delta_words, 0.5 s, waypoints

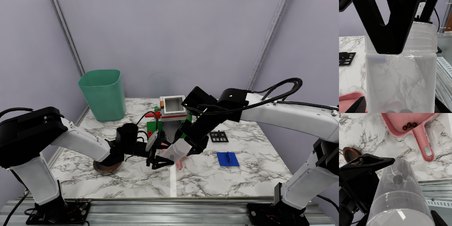R 51 439 334, -49 87 4, 78 46 -43, 62. L 14 500 343, 98 18 -7, -7 -1 -100, 69. Camera 636, 1 64 77, 100 -1 0

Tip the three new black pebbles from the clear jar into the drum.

R away 1 tipaway 0 close 11 L right 1 near 2 tipaway 0 close 31
